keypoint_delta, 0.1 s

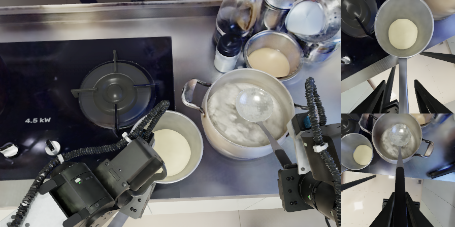R 219 590 125, -3 91 40, 99 -3 14, 20. L -79 666 120, 12 96 26, 91 0 -42, 57. Camera 820, 0 92 38, 100 0 0

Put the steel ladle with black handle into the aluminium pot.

R498493503510494512469497507 L502502488498504486491502493
